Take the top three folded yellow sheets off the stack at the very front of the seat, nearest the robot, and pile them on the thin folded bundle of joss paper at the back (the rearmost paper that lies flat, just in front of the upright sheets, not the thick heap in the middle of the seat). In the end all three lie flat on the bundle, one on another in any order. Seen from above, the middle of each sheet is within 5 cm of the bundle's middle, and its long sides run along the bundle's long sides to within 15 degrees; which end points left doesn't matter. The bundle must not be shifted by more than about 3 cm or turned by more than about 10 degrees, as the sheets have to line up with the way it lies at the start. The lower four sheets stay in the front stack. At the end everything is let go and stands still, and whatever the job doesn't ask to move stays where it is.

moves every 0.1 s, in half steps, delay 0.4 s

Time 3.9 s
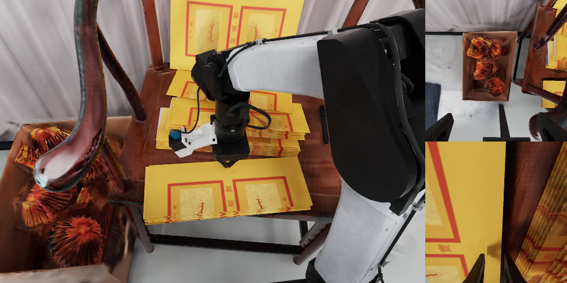C554 R513632332503600497489503599024 L417564320494589544599501512095

R497512510
R497510510
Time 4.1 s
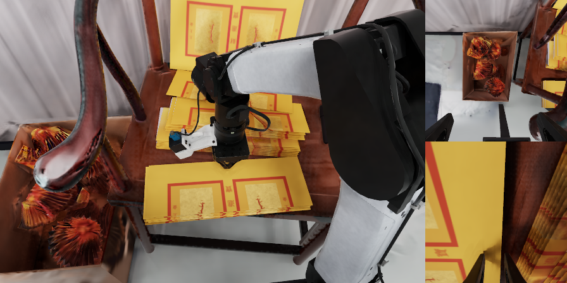C554 R513633332503600498489503599024 L417564320494589544599501512095

R496508507
R496508507
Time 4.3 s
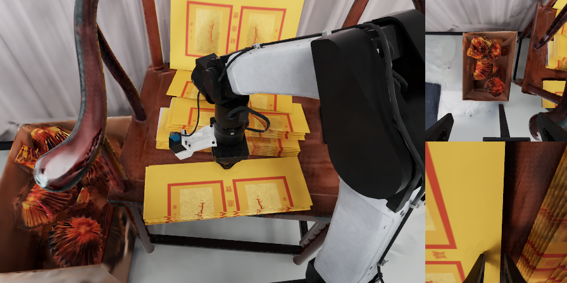C554 R513633332502600498489503599024 L417564320494589544599501512095

R496508507
R498506508
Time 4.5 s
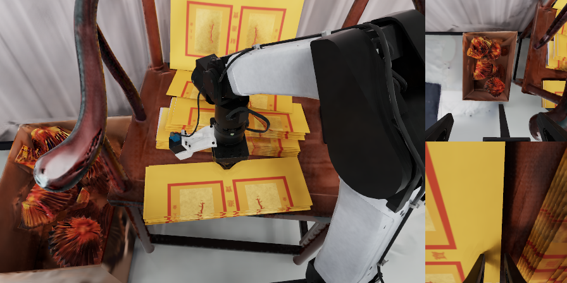C554 R513634332502600498489502599024 L417564320494589544599501512095

R498504506
R497504503
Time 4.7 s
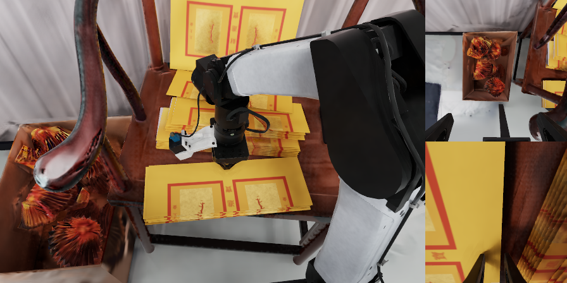C554 R513634332502600498489502599024 L417564320494589544599501512095

R497504503
R497504503
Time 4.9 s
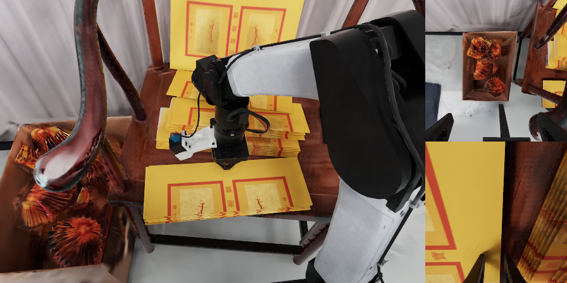C554 R513634332502600498489502599024 L417564320494589544599501512095

R497502503
R497502503
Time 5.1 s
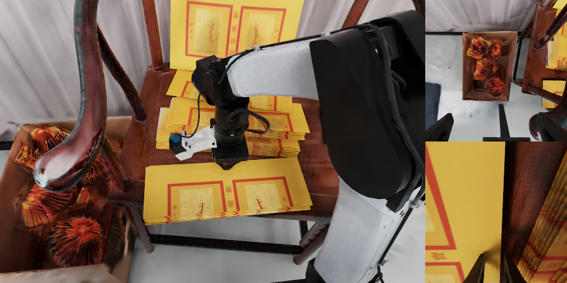C554 R513634332502600498489502599024 L417564320494589544599501512095

R497502503
R497502503
R497502503
R497502503
R497502503
R499502504502500501476
R499502504502500501476
R497504503500500500491
R500504500500500500492
R500504500500500500492
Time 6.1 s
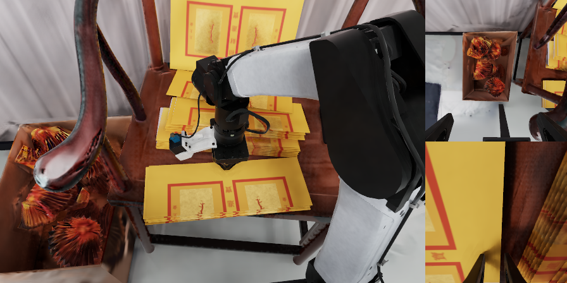C554 R513634333502600499489501599010 L417564320494589544599501512095

R500502500500500500492
R500486500
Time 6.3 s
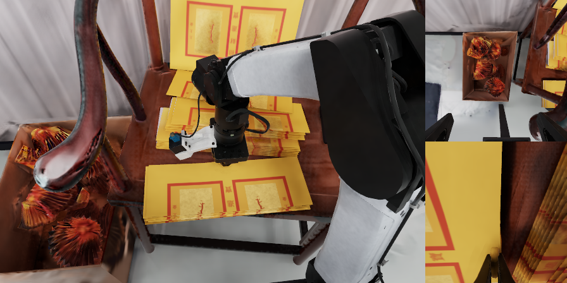C554 R513634333502600499489501599009 L417564320494589544599501512095

R500472500502500501492
R500446500508500502492
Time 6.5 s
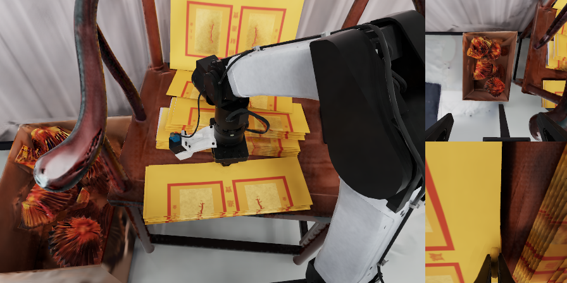C554 R513634333502600499489501599009 L417564320494589544599501512095

R498422501516500502492
R499390504532500505492
R500366500545500504492
R504354499553502505492
R509358496555506503492
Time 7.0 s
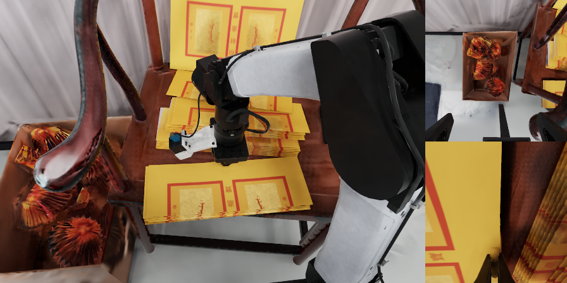C554 R513633333501600501489499599009 L417564320494589544599501512095

R514370508546514500492
R517380519536522498492
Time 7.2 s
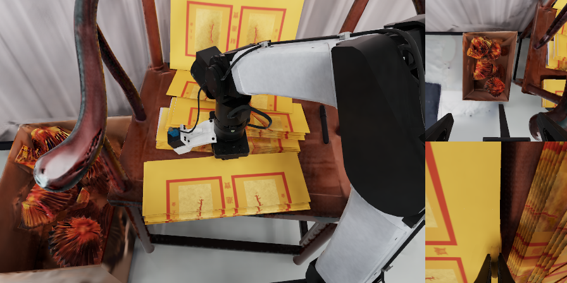C554 R511624334499599512488488599009 L417564320494589544599501512095

R519398530524530496492
R515404533517536499492
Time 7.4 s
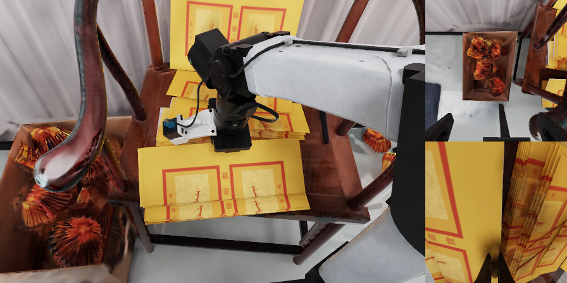C554 R511613334496596527488473596009 L417564320494589544599501512095

R514432518509528498492
R516460502503520497492
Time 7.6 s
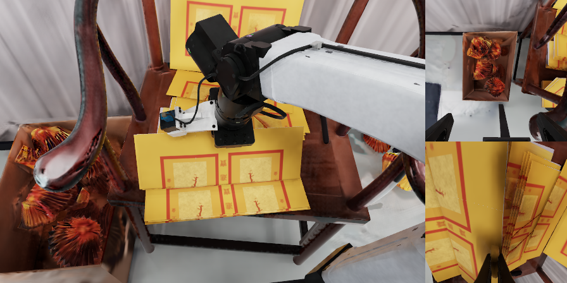C554 R511607335497594535491465593009 L417564320494589544599501512095

R518474488501512496492
R513474489502506499492
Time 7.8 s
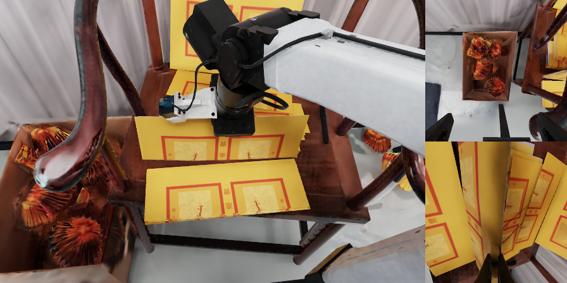C554 R511600339499591541498459591009 L417564320494589544599501512095

R508472492
R508472492
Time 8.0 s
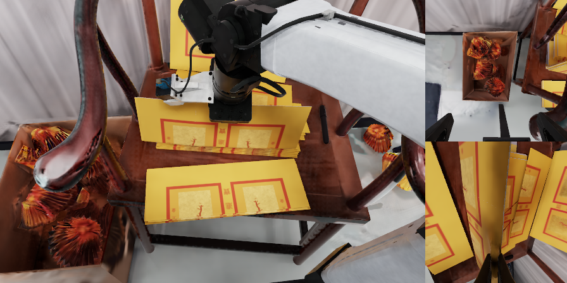C554 R511598341502591542503458591009 L417564320494589544599501512095

R506470493
R503472497
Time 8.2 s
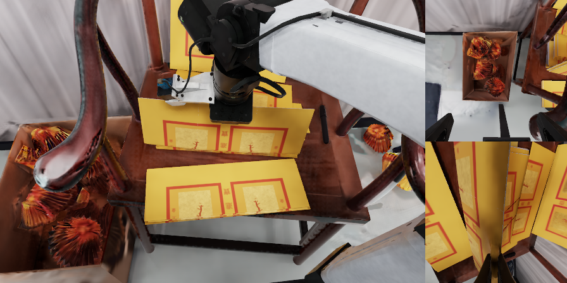C554 R512598340504591541504459591009 L417564320494589544599501512095

R501476498
R500488500
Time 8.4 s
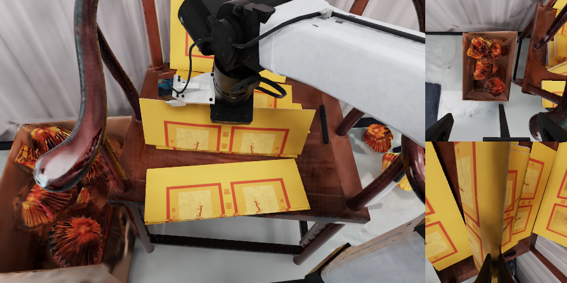C554 R512598340505591540504460591009 L417564320494589544599501512095

hold
hold
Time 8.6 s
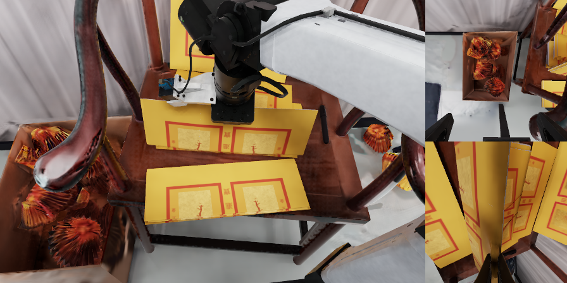C554 R513596340505591541504459591009 L417564320494589544599501512095

hold
hold
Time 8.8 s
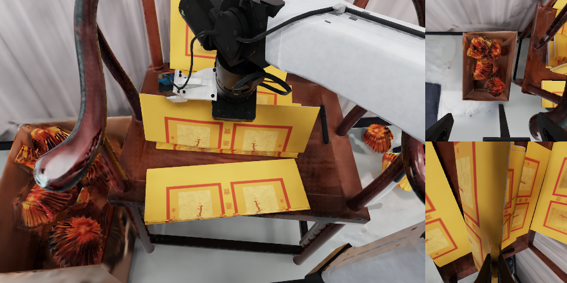C554 R513594339504590543505457590009 L417564320494589544599501512095

hold
hold
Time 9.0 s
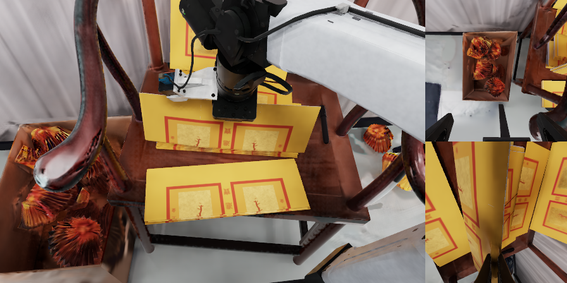C554 R513594339504590543505457590009 L417564320494589544599501512095

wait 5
R500502523498504499492
R502504546498508499492
R501508577500512500492
R509512594498514499492
R511522609500514500492
R509530617500512500492
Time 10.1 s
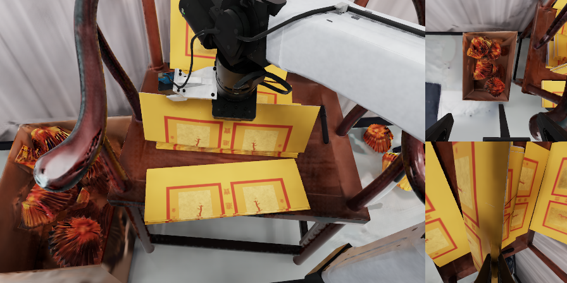C554 R512594342504590543505457590009 L417564320494589544599501512095

R508542619500506500492
R508548619500502500492
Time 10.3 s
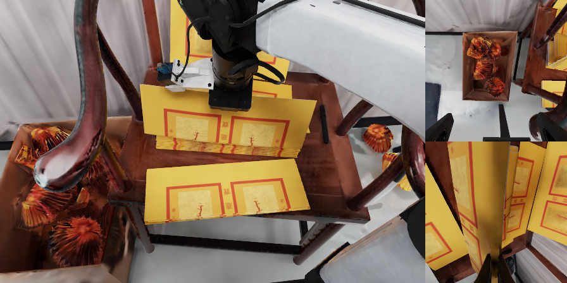C554 R512595348507591542510458590009 L417564320494589544599501512095

R511546615
R512542613
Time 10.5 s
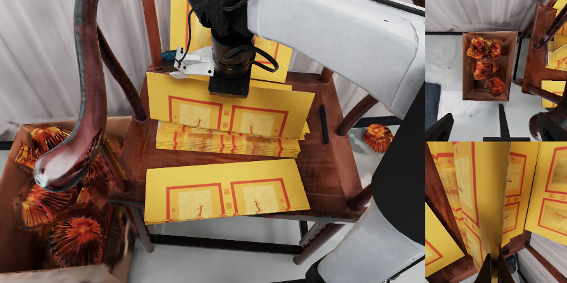C554 R513597358509591542514458589009 L417564320494589544599501512095

R512544605
R514550597499494502492
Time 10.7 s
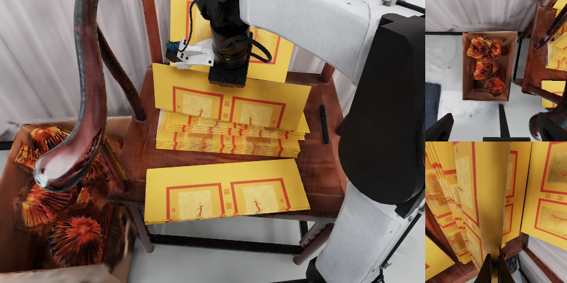C554 R514601367511591541516458589009 L417564320494589544599501512095

R515560585498494501492
R513566579498494501492
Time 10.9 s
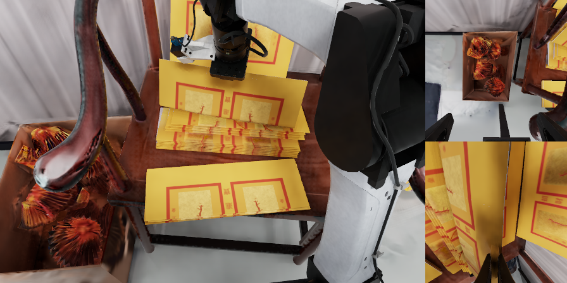C554 R515605376512590541517457589009 L417564320494589544599501512095

R513570566497494503492
R510572559497494503492
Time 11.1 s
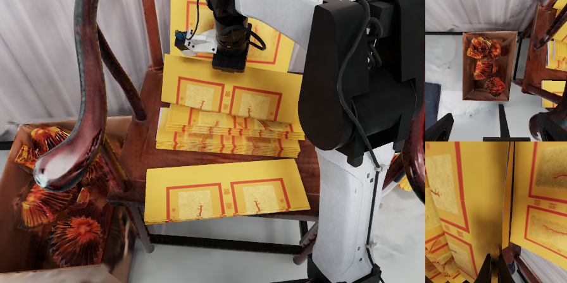C554 R516608384511590542517457588009 L417564320494589544599501512095

R509570550
R507568548
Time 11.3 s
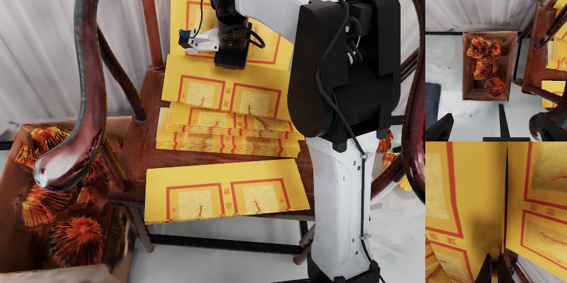C554 R517613391511590542517457589009 L417564320494589544599501512095

R508564540
R507558533
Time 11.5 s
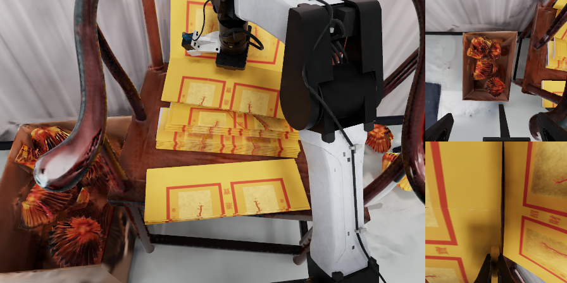C554 R518618395511590541516457589009 L417564320494589544599501512095

R509550527
R508542523
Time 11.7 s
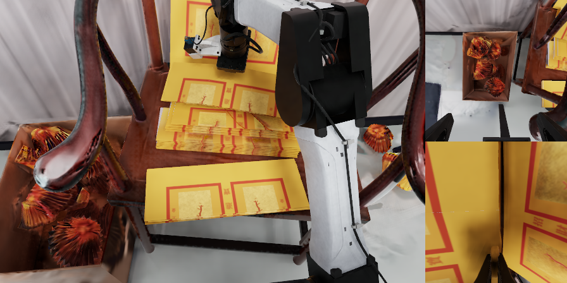C554 R519623398511591541516458589009 L417564320494589544599501512095

R505530518
R504522514
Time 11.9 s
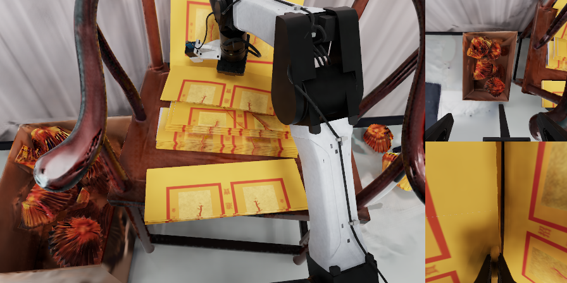C554 R519627400511591541516458589009 L417564320494589544599501512095

R506516510
R506516510
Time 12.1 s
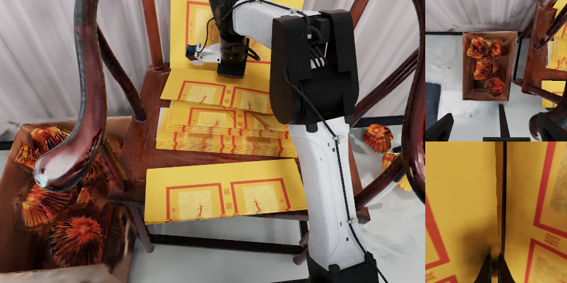C554 R519630401510591541516458589009 L417564320494589544599501512095

R506516508
R507516506
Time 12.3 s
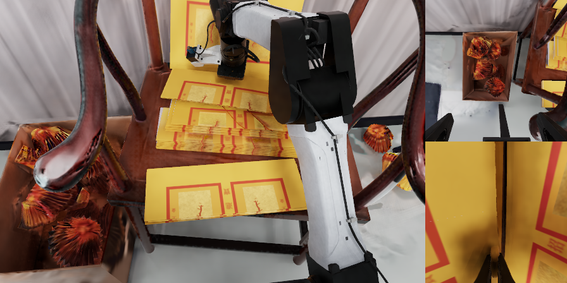C554 R519630402510591541516458589009 L417564320494589544599501512095

R507518504
R504514501
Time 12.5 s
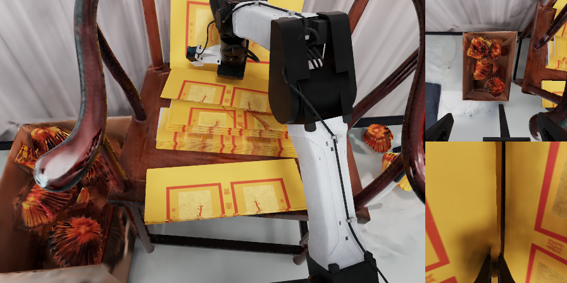C554 R519630402510590542516457589009 L417564320494589544599501512095

R500508500
hold
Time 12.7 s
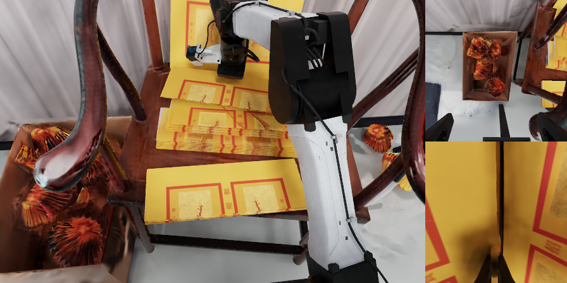C554 R519631403509590542515457589009 L417564320494589544599501512095

R498496499
R498496499
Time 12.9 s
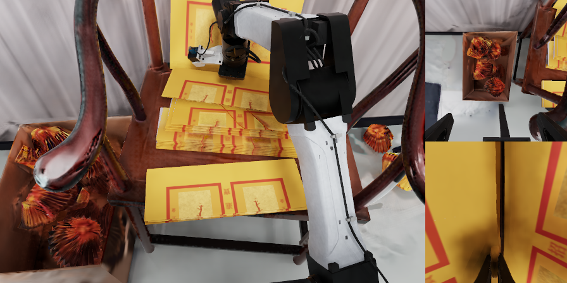C554 R520632403509591541515458590009 L417564320494589544599501512095

R498496499
hold
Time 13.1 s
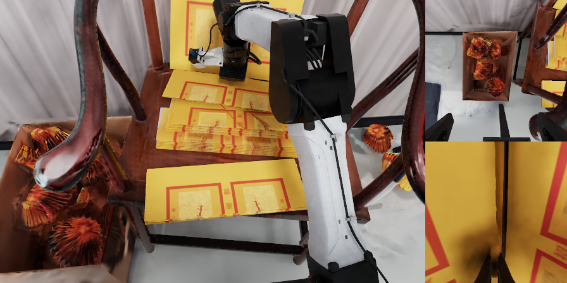C554 R520633403509591540515459590009 L417564320494589544599501512095

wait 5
R500496500502502501514
R500496500502502501511
R500498500500500500509
hold
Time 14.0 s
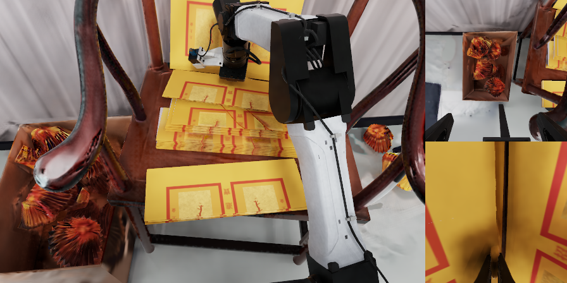C554 R520633403509591540515459590009 L417564320494589544599501512095

hold
hold
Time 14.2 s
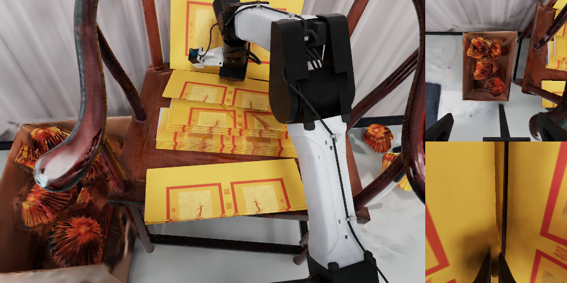C554 R520633403509591541515458590020 L417564320494589544599501512095

R501480496
R501462496
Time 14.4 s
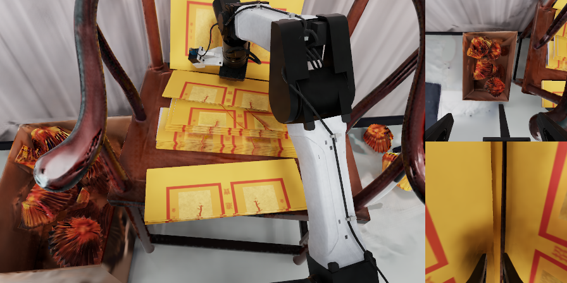C554 R520633403509591541515458590020 L417564320494589544599501512095

R498434485500500500526
R496412478502502501526
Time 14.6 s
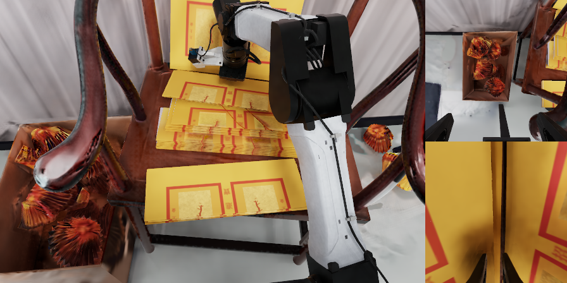C554 R520633403509591541515458590020 L417564320494589544599501512095

R495398457502502501540
R490384445502502499532
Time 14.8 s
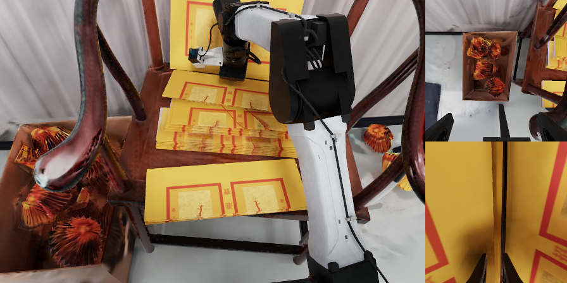C554 R520632403509591540515459590020 L417564320494589544599501512095

R486392438502502499532
R490414433499502498517
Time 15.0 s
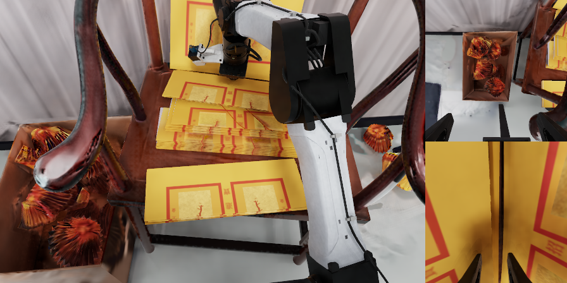C554 R520629402509591540515459590044 L417564320494589544599501512095

R498446435495502496512
R504464443493504496505
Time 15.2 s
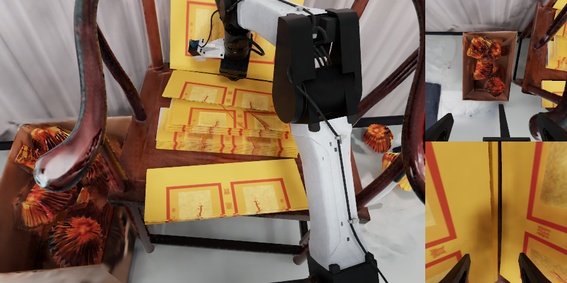C554 R520620400508591541515458589073 L417564320494589544599501512095

R506482458493504496500
R506488473497504497500
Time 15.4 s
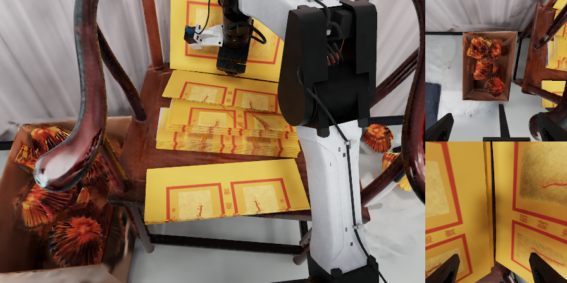C554 R517611396507590544515456588089 L417564320494589544599501512095

R505494481
R506494485
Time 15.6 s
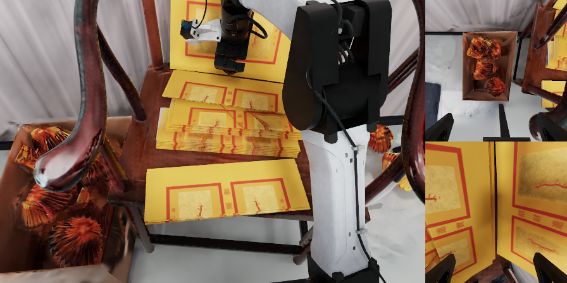C554 R517608392507590543514457589094 L417564320494589544599501512095

R505490489
R505488491
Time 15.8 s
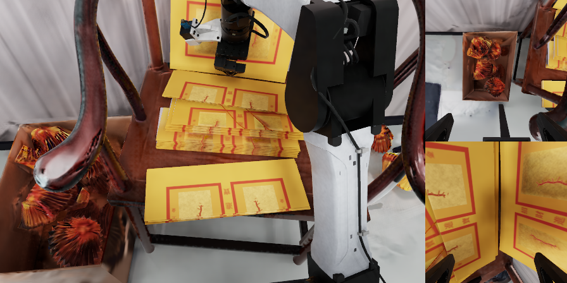C554 R517607391507591542515458589094 L417564320494589544599501512095

R503488490
R502492492
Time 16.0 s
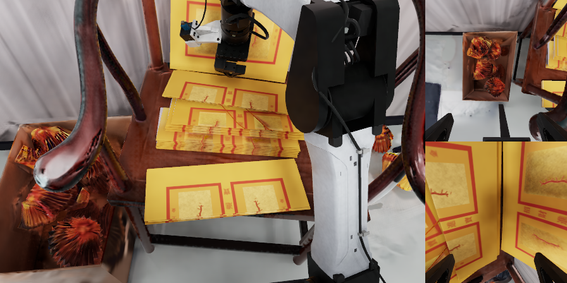C554 R517608390507591541515459590094 L417564320494589544599501512095

R501498496
R501504498
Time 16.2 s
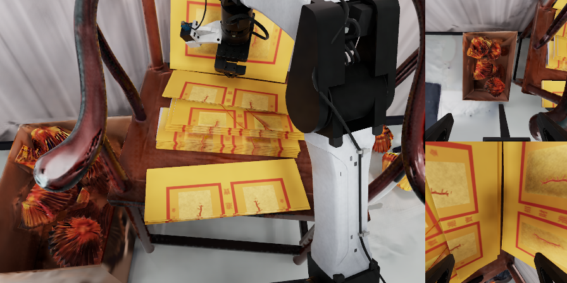C554 R517607390508591541515458590094 L417564320494589544599501512095

R501506498
R500504500
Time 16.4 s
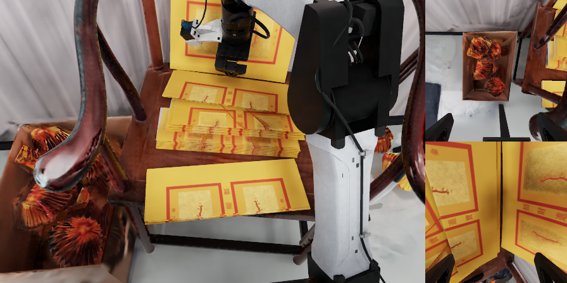C554 R517606389508590542515457589094 L417564320494589544599501512095

hold
hold
